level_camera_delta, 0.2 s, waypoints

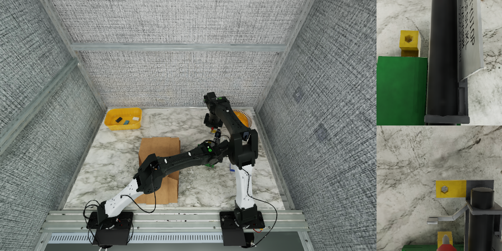R 149 734 588, 7 97 23, 96 0 -29, 14. L 146 781 446, 18 77 61, 96 -1 -28, 32. Camera 873, 0 78 63, 100 0 0

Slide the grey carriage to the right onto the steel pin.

R501496505501499500486 L501515499497502503501
